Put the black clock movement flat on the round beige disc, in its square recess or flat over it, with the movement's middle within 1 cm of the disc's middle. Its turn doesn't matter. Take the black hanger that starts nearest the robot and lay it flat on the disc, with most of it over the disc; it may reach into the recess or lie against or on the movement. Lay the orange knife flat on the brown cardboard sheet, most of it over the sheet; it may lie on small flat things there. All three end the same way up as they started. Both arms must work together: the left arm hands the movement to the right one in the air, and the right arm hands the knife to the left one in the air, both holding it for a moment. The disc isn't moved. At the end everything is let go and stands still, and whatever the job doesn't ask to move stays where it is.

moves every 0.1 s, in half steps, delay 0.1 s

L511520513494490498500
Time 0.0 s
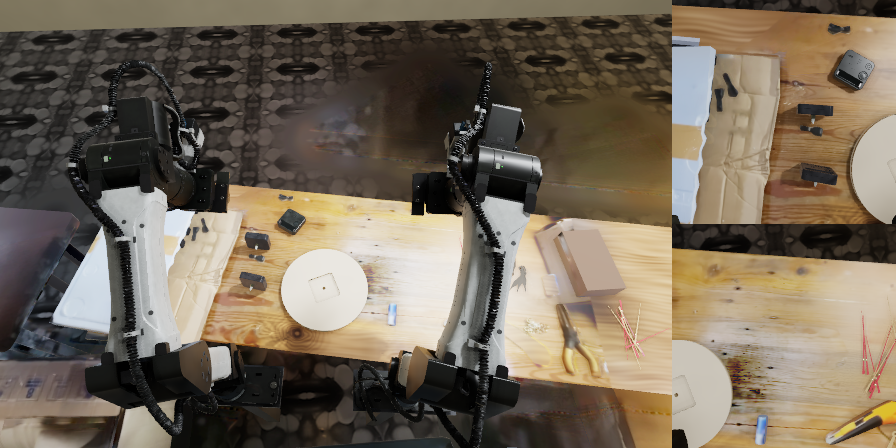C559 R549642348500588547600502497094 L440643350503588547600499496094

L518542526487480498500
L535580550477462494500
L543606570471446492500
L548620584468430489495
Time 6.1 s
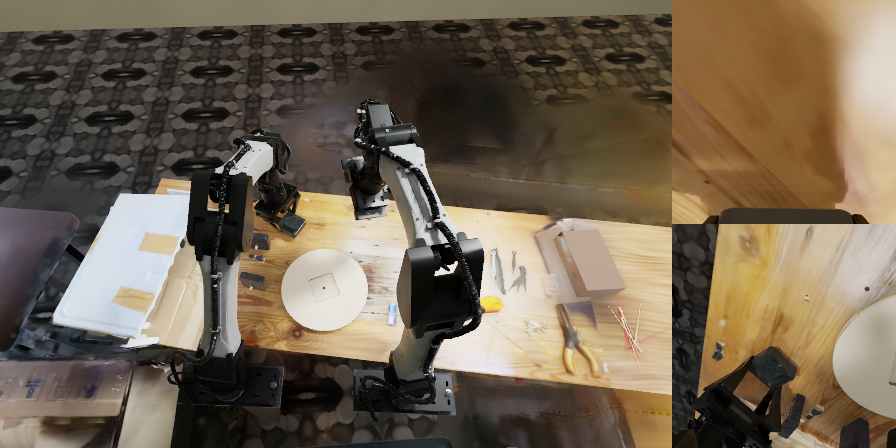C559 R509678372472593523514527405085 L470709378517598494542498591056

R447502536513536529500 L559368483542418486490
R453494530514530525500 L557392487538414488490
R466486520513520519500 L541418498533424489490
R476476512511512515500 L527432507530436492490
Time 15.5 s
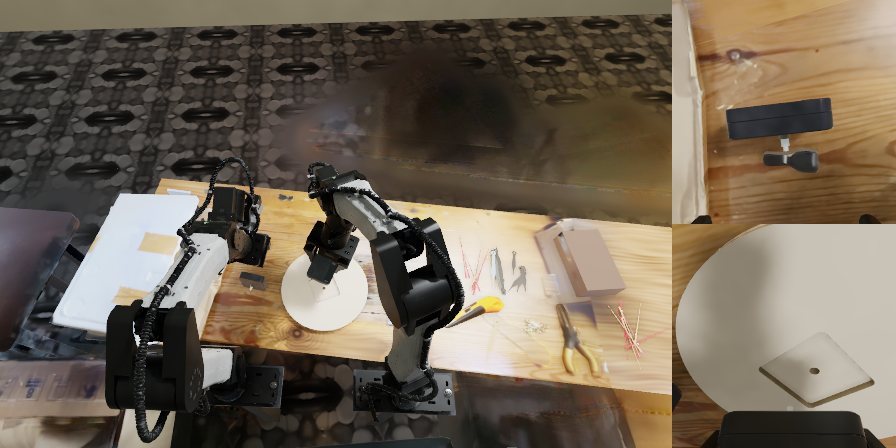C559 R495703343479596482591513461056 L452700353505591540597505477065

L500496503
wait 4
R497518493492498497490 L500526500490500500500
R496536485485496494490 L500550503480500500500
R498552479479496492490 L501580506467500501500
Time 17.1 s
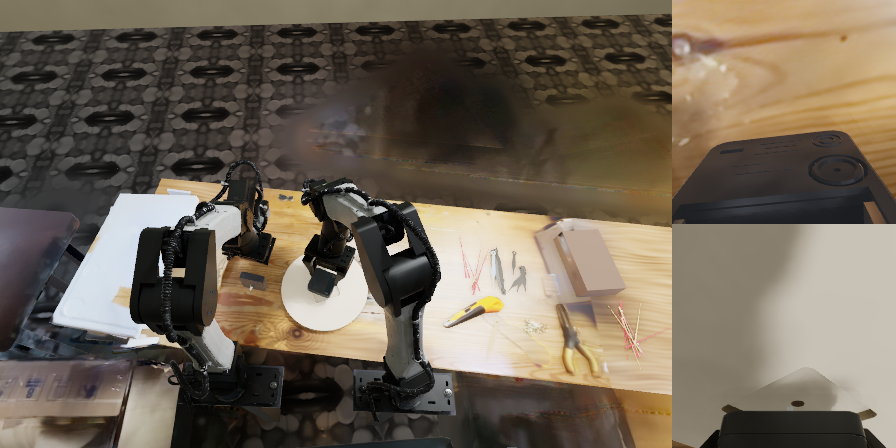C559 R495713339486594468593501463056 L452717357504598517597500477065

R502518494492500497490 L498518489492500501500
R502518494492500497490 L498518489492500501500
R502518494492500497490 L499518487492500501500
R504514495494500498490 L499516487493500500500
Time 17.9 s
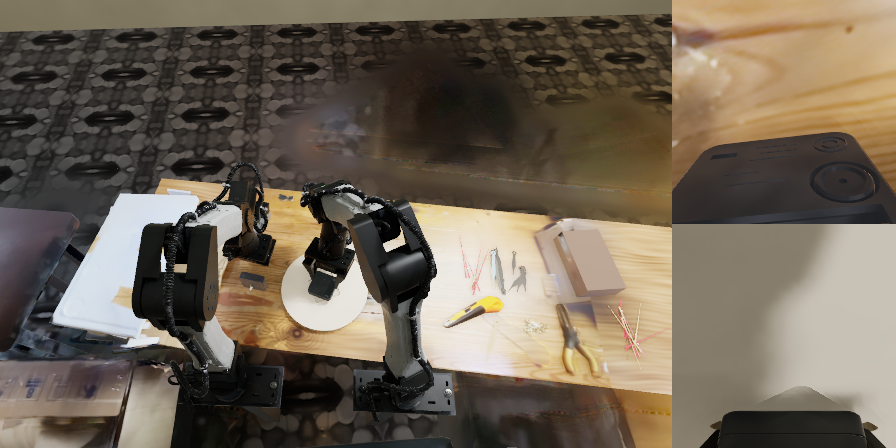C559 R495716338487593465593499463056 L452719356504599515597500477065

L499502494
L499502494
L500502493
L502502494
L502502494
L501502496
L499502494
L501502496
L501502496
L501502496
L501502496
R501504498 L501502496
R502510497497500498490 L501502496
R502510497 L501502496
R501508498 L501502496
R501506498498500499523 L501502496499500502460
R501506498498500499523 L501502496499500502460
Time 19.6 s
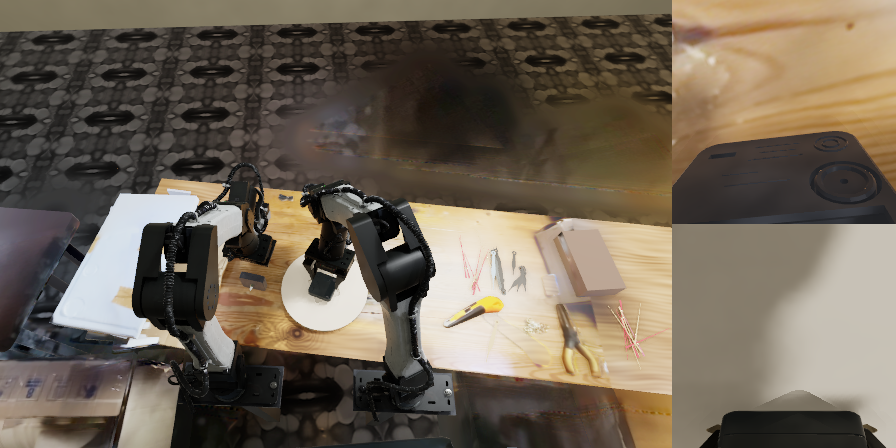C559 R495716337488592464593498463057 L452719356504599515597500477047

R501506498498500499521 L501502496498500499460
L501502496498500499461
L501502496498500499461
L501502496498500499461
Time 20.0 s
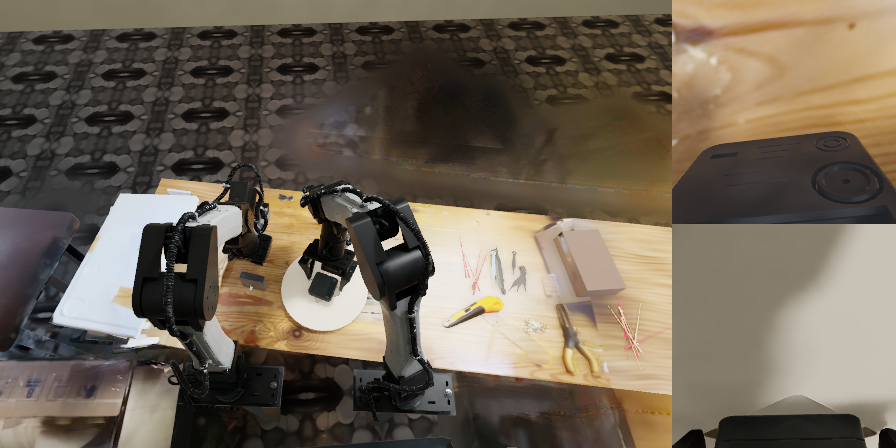C559 R495717337488592463593497463078 L452719356503599515597500477040

R500476500509500504500 L500484493506498499490
R499450502519500508500 L500468490513498499490
R534422497531508512500 L502444487523496499490
R570396496544518514500 L504420495533492499490
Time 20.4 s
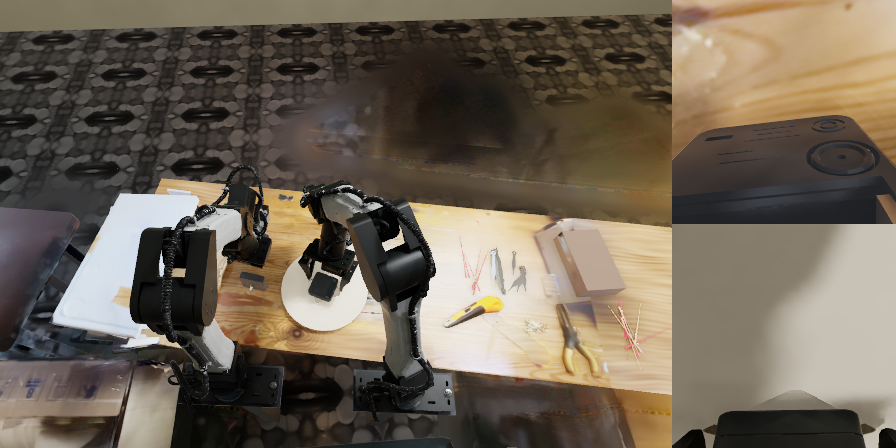C559 R496714336487593466593500463078 L451718353504598517597500477040

R616416497543530506496 L507398500541488498490
R646448502537536500500 L510390497544484497490
R661484495526538492495 L533420492525464496490
R665498490522536486500 L553452491507446493490
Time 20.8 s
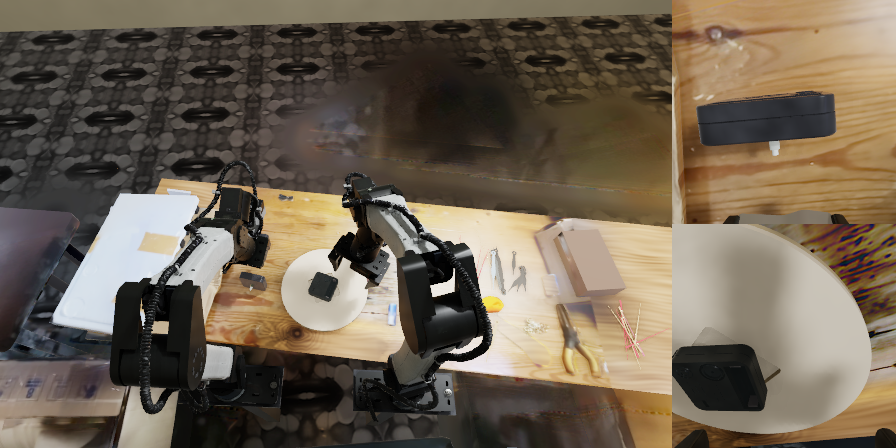C559 R521703334479597485581508441073 L456702351505593537599501484040

R663494492523534485495 L566482494493430490490
R664490495527532483500 L562486503491418489490
R667490494526530482495 L559482513493410485490
R666492492522528479500 L560482516496408485490
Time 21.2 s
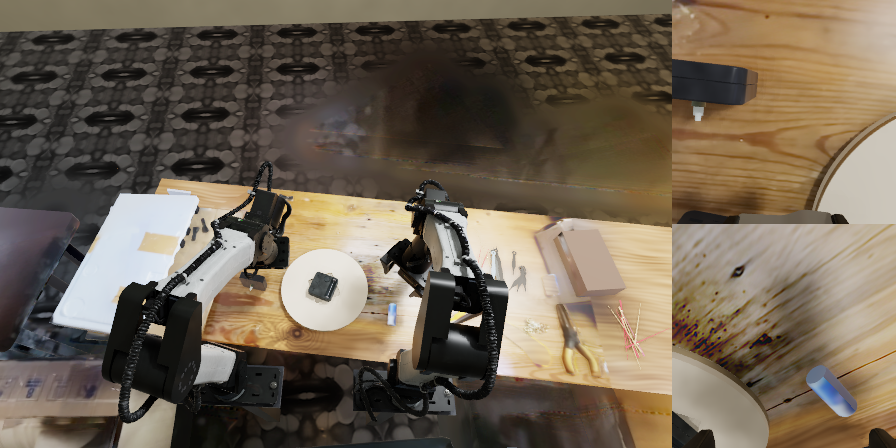C559 R544702331482598494566508425068 L467704348501595530599496510040

R668492496522528476500 L559484513497412483490
R670492500521528474500 L559486513497414483490
R672490508521528471495 L552486513499422484490
R674488515521526471495 L547486514501430486490
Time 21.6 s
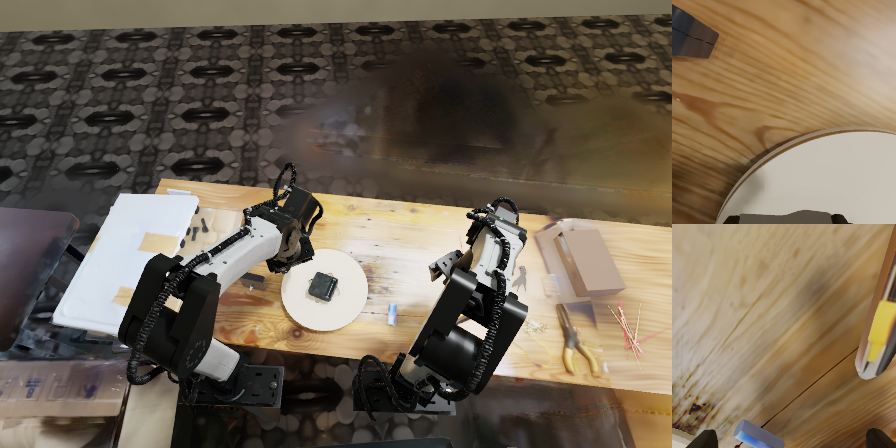C559 R568703326487599500548507413064 L478705348500597524589489545040

R649488519518520471500 L538486515503440490490
R625486518517516473500 L534484515504450491490
R582486522515506476500 L521482515505464496490
R555486523512502479500 L509480514506476499490
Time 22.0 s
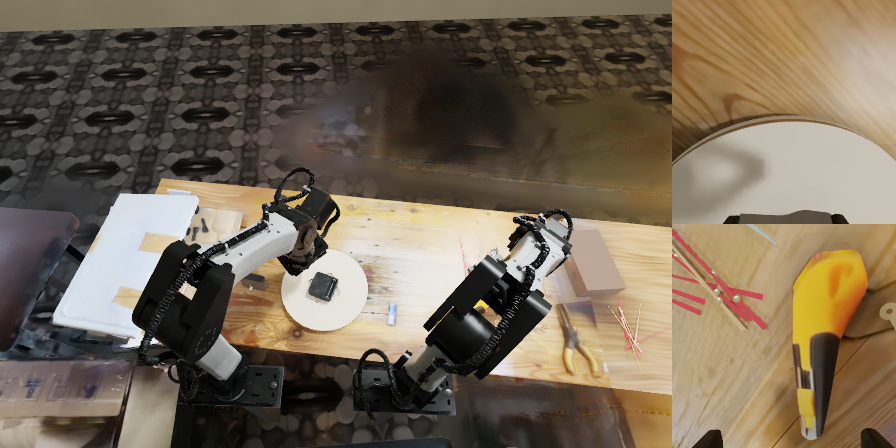C559 R585703325493600504538507408062 L484706348500597522575485564040

R541486522511498481500 L503480517506486502490
R536486521512500484500 L500480517506490505490
R536486521512500484500 L500480517506494505490
R536486521512500484500 L500480517506496505490
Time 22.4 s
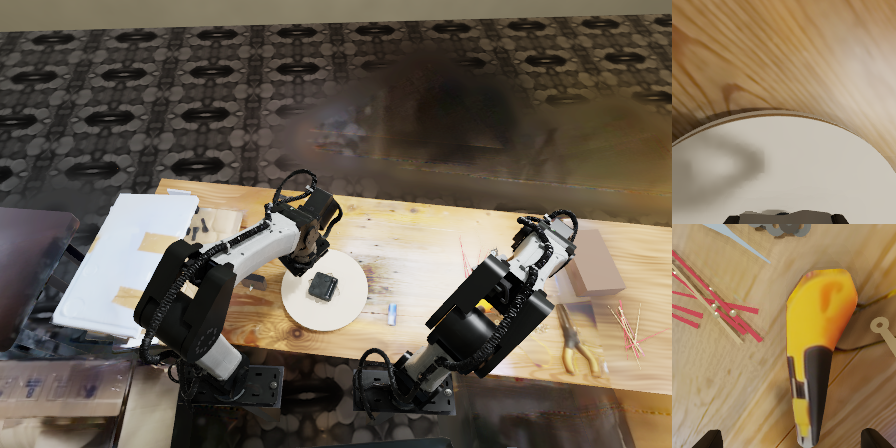C559 R586703326494600505539507408062 L484705348500597522572484568040

R532488521511500485500 L499484514506498505490
R524490515508500489500 L498492506
R516492509506500492500
R508494503
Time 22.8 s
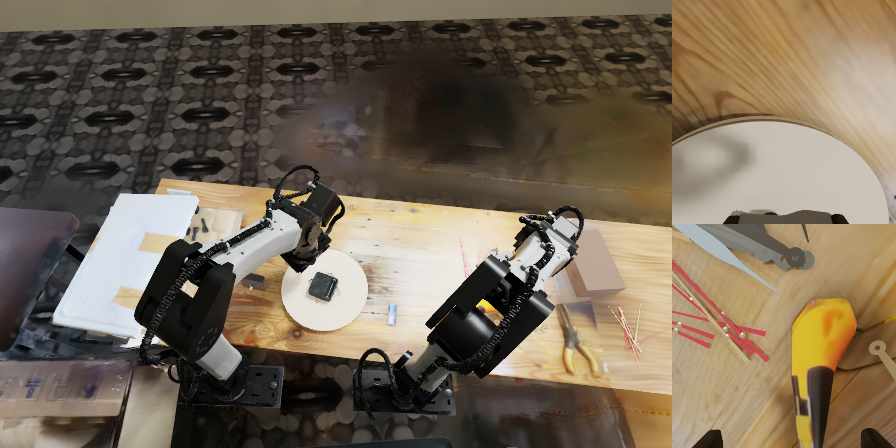C559 R589702328499600508540508408062 L484703350498597525571484568040

R503494502
R500494500
R498496499
R498494499
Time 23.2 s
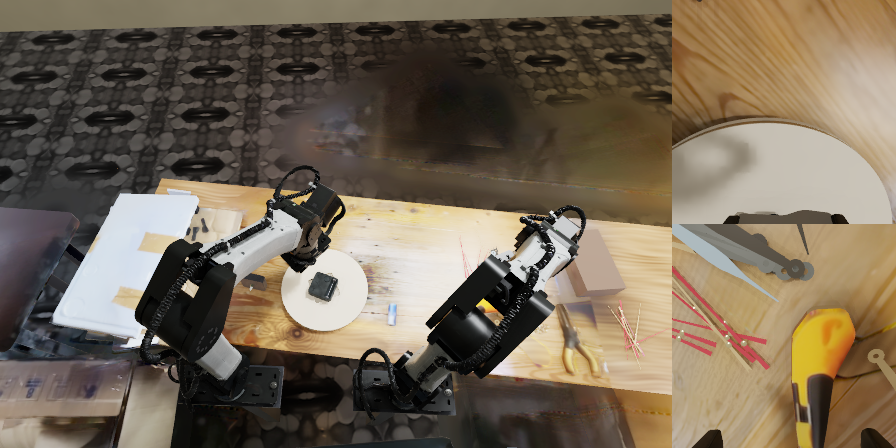C559 R590702328500600509540508409062 L484703350497597525571484568040

R498496499
R497496500
R497496500
hold
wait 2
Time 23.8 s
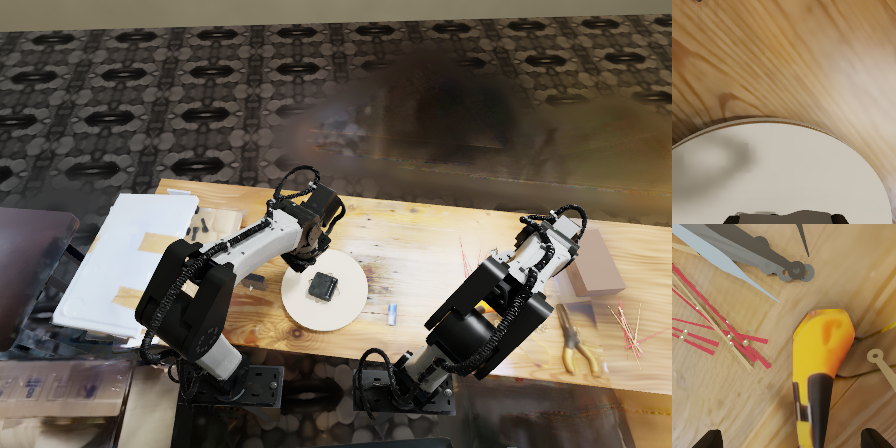C559 R590701328500600509540508409062 L484703350497597525571484568040

hold
R496524492491500509500 L503518500493500503490
R493548485486500517500 L504536498487500508490
R488578476477500525500 L500550493483500510490
R485602469471500533500 L497554488482500512490
R483592473473500530500 L495542486484498508490
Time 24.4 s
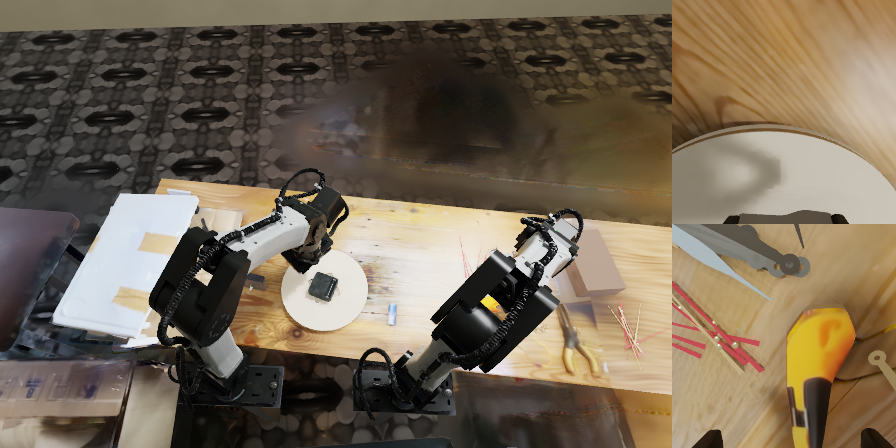C559 R589709326492600502539505408062 L484710349492598518572493569040

R483572476478500524500 L495532489488498506490
R486552482486500517500 L495526489491498506490
R487546483487500515500 L495524489491498506490
R488538486488500513500 L497518490492498504490
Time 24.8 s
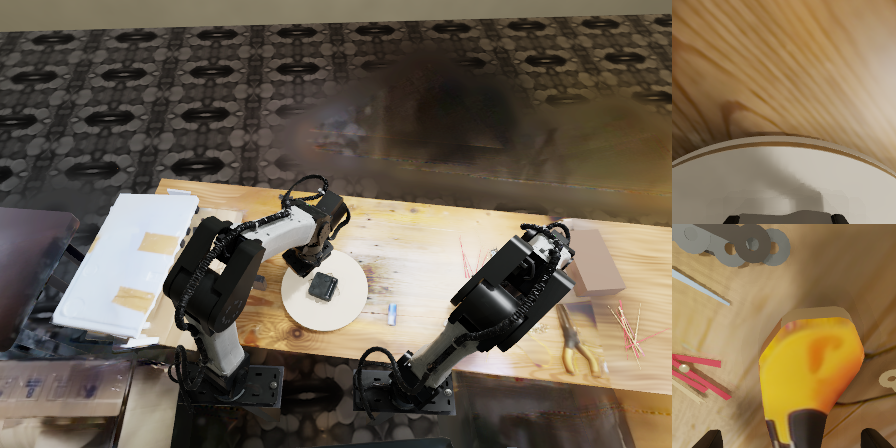C559 R587716324485599495538502408062 L483715348489599513572499569040

R488532486489500512500 L496510492
R491524489491500509500 L497504493
R491520489493500507500 L497504493
R491520489491500509500 L496504492
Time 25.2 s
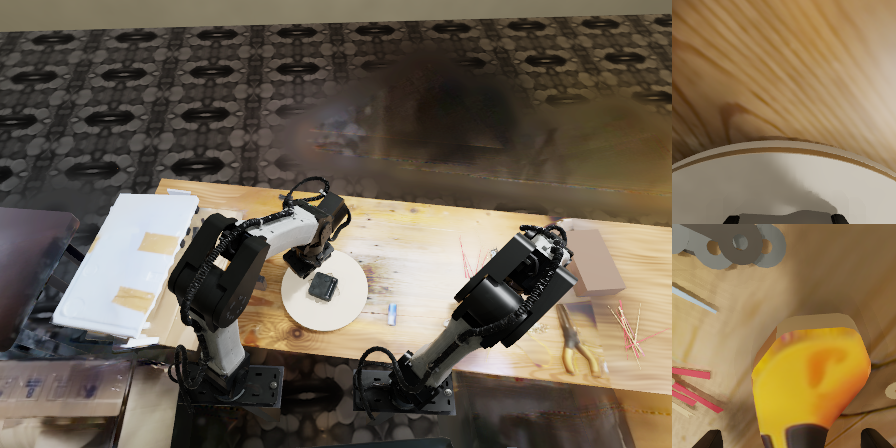C559 R587717324483598494538501408062 L483716348488599512572500569040

R491520489493500510500 L496504492
R491518489494500508500 L497504493
R493510493496500505500 L497504493
R495502496498500503460 L497502493497500500519
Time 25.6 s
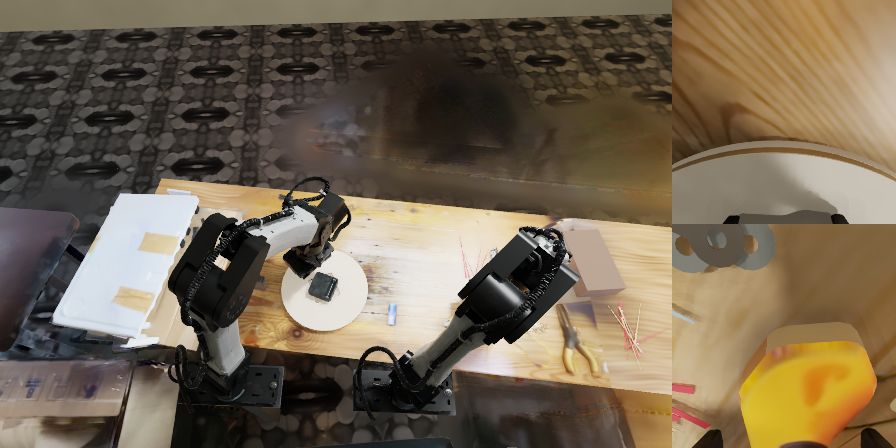C559 R587720323480598491538500408062 L483716348488599511572500570040

R495502496499500502460 L497502493497500500519
R495502496499500502460 L497502493497500500517
R495502496499500502465 L504504501
R495502496499500502465 L505504504
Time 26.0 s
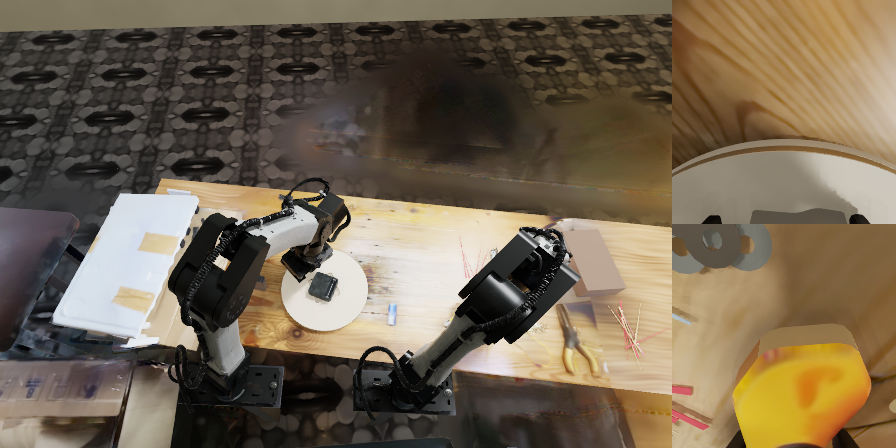C559 R587720323480598491538499408037 L482715347487599510571503570057

R495502496499500502465 L505504504
R497478498505500494490 L505486504507502493500
R497454498512500487490 L505470504513502489500
R483416507522502476490 L501446508517496483500
R470380521533504465490 L498424513521490478500
R433390545529508474490 L491406526523480472500
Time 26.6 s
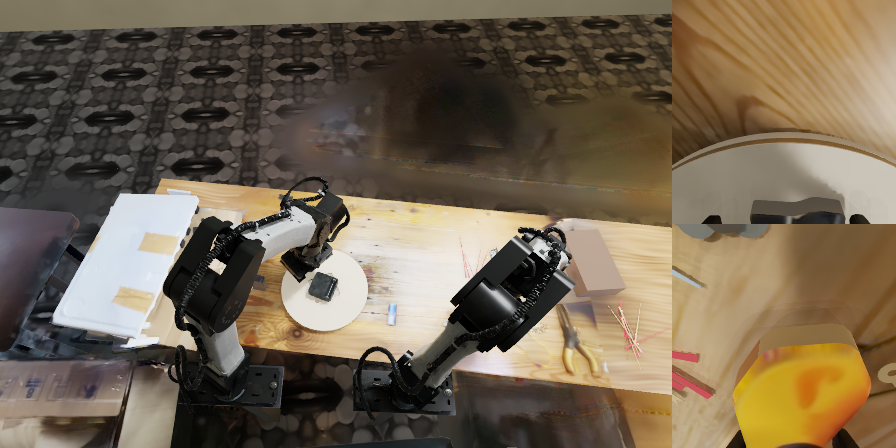C559 R586712323489599499538503408037 L484711348491599515571496570057

R391420562520512490490 L482402529519470470500
R359460569509516509490 L469410537511456468500
R348480561503524517490 L467412545506448465500
R350476562504530518490 L465418551502444462500
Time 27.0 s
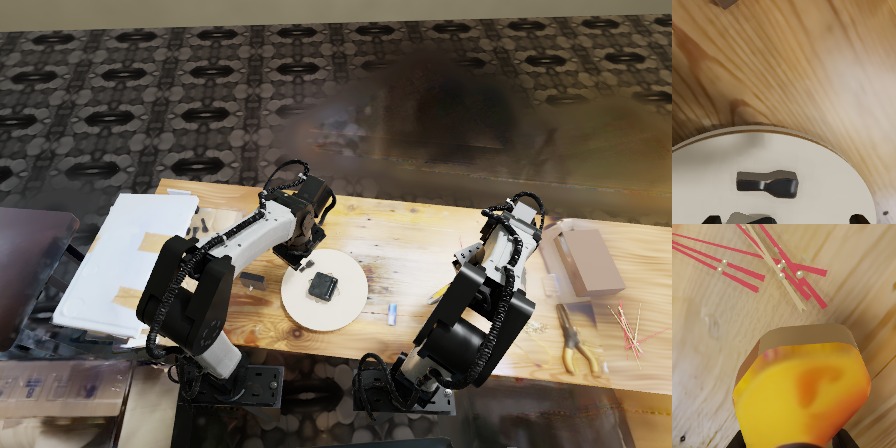C559 R569702335496600506540507409037 L480700354502598521555482581057

R353468564507532517490 L465420549502442462500
R355462568510534517490 L467422545504444461500
R359456576513534517490 L468424544506444460500
R360454584514534518490 L468426544508446461500
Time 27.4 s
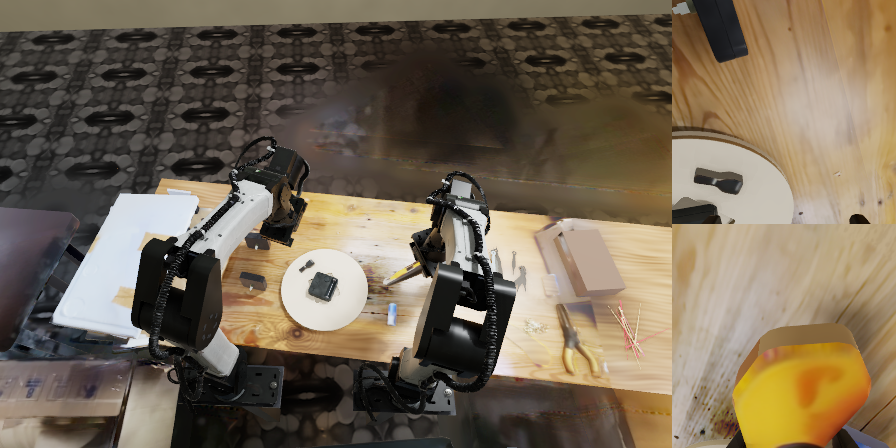C559 R546700344491599507533510406037 L474691363511596524525474593057

R361458587513532519490 L470426545511448464500
R359466586510532520490 L474428543513452468500
R359466590513530519490 L478432541515458472500
R356464594516530519490 L481436536516464474500
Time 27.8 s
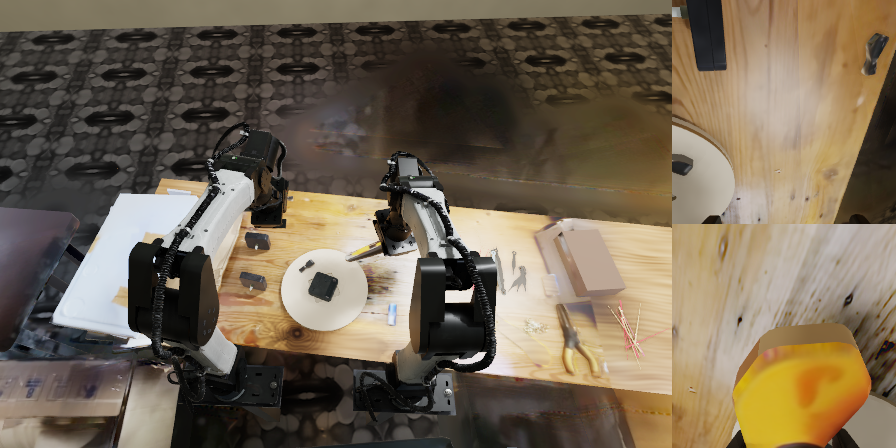C559 R525697355487599509525512404037 L469685368517594530497470595057

R354460597516528519490 L483438534518470478500
R359460596516526519490 L488446526516480484500
R366462591516526519490 L492450521517488487500
R391466572514522518490 L496454519517494490500
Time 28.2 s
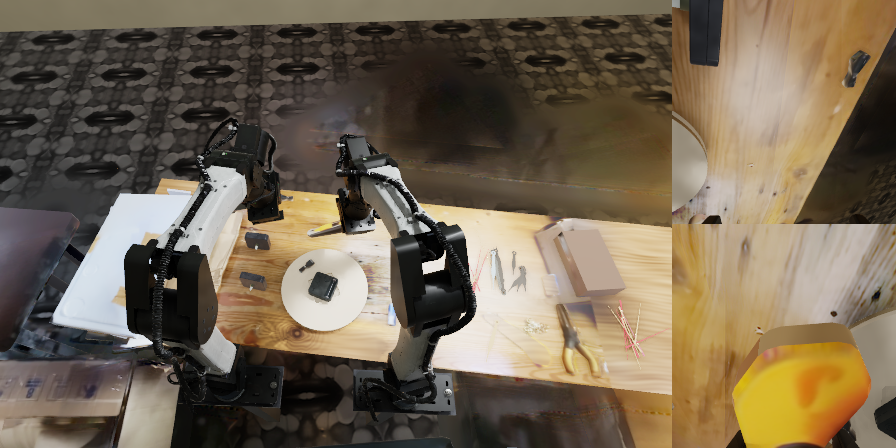C559 R504694368483597514516517403037 L467683370519593532485471594057

R412470557513520517490 L497454518517496493500
R445474539511514513490 L497456518516496494500
R465476529510510510490 L497456518518496496500
R476480522510508507490 L496458516516498494500
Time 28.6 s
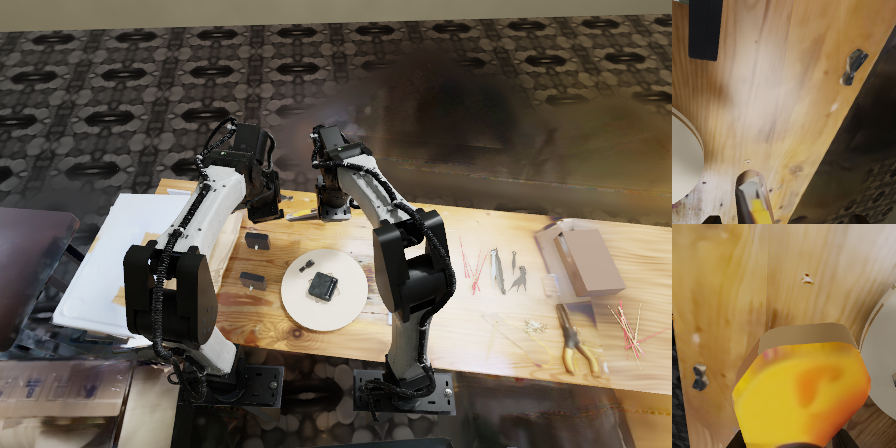C559 R496693372481597517509519402037 L467681371520592533483470594057

R478480521510504507490 L496470512512498497500
R478480521510504507490 L499484509508500499500
R478480521510502507490 L501498506
R480482518510502507490 L502504501
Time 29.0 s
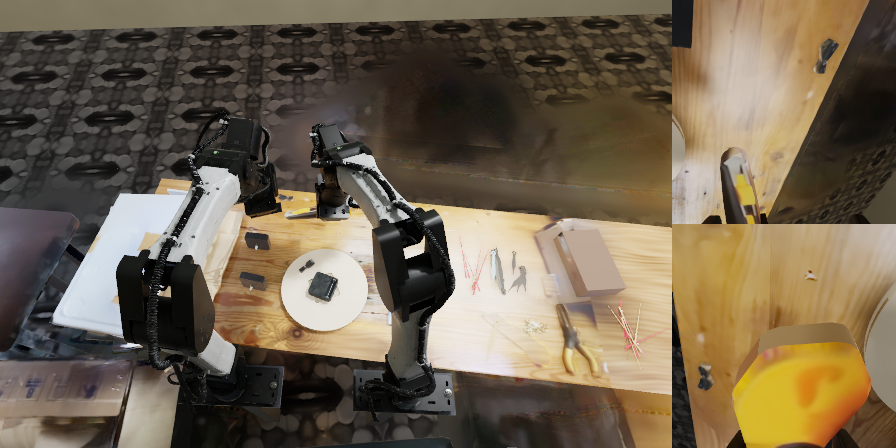C559 R495692374480596518507520402036 L467677373521590539481464591057

R486488512506500505490 L503504500
R493494507 L501506498
R496496502 L501506498
L502506497
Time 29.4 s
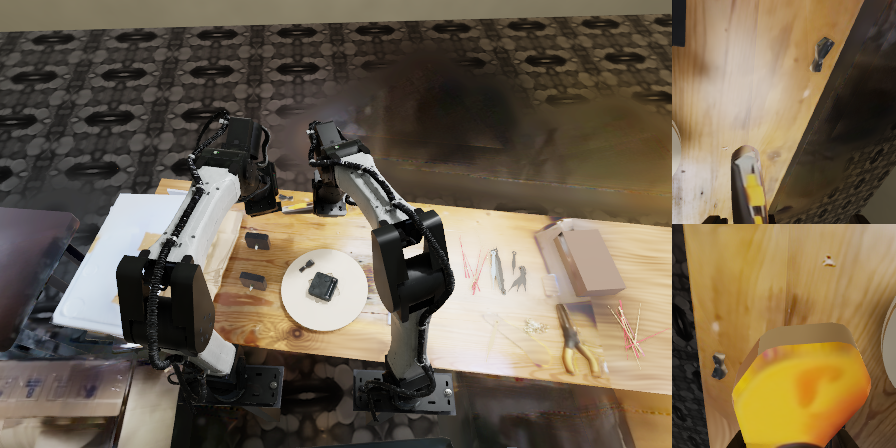C559 R494690375479595521506523403036 L467677373521589540481464591057

L501506496
L501506496
L500506497
L500506497
L500506497
L500506497
L500506497
L500506497
L500506497
L500504497
hold
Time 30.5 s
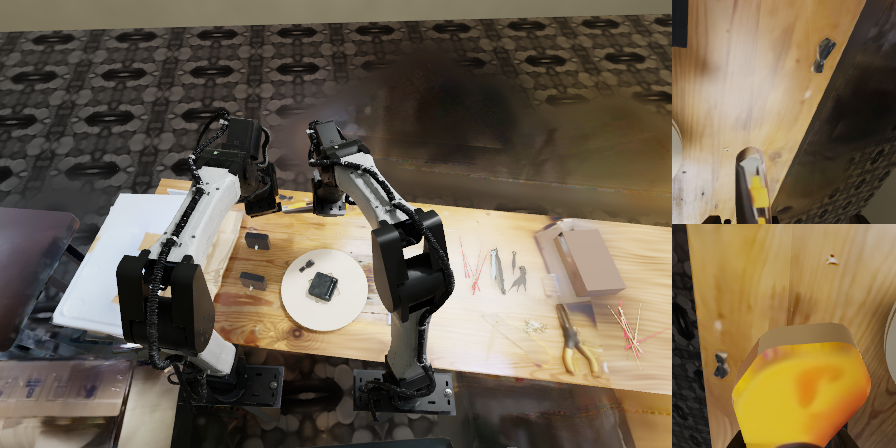C559 R494690375478595521506523403036 L467677373521589539481464591057

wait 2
L517518500494504501500
L533536502487508501500
L552556503482512502500
L563574506476514502500
L556564508480512503500
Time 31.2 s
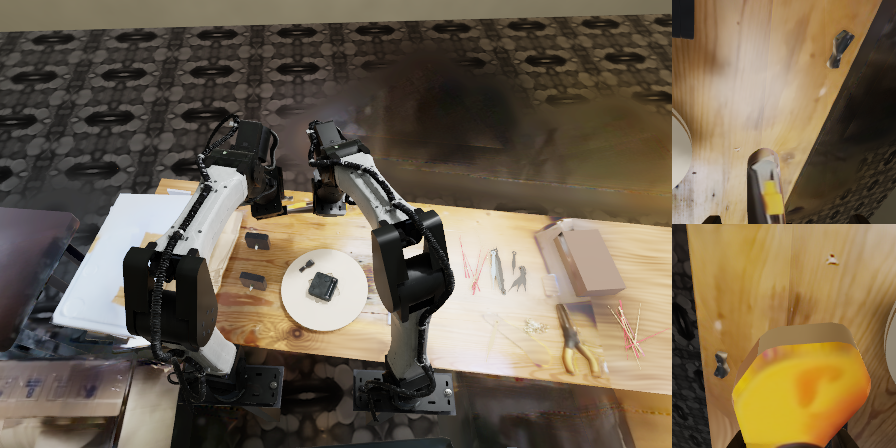C559 R494690375478595521506523403036 L472684372522592531487471595057

L545544513486510502500
L528516515494504501500
L517502517
L511496513
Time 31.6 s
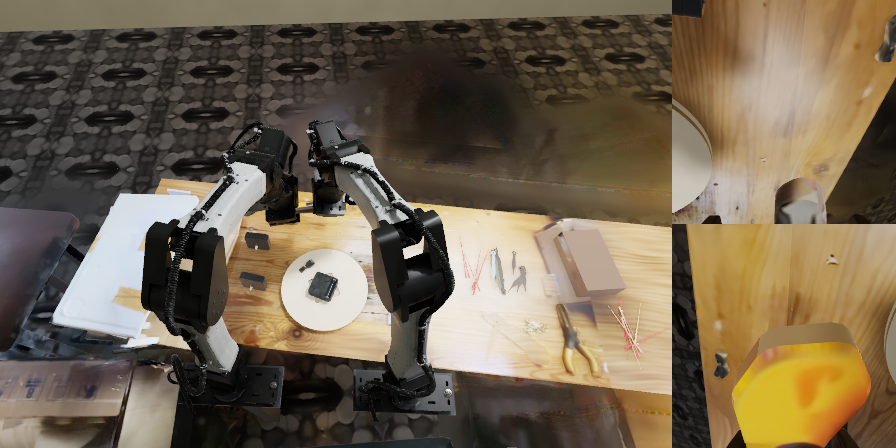C559 R494690375478595521506523403036 L477690372522594525492477597057

L508496513
L508498513
L509500509
L504504501
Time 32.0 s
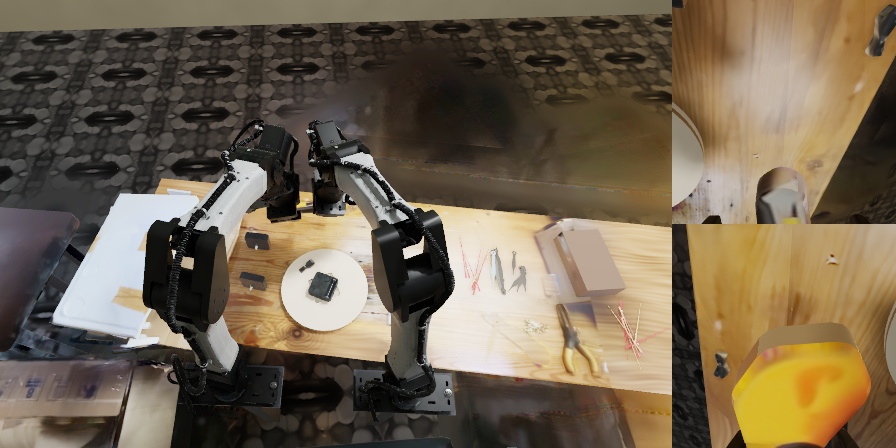C559 R494690375478595521506523403036 L478689373523594526492475597057

L501504498
L498502499497498500460
L498500499497498500460
L498502496497500500461
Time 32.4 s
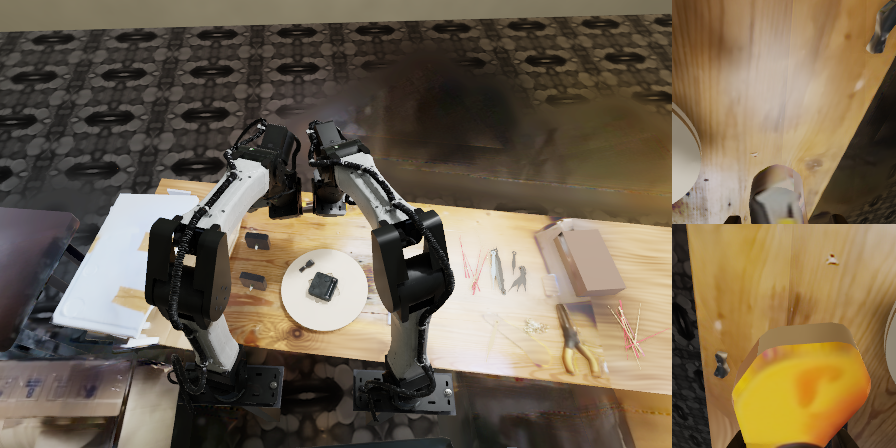C559 R494690375478595522506524403036 L478689373523594525491476597024

L497500498500500500476
L498500499500500500477
L498500499500500500477
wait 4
R501500498500500500530
R500500500500500500530
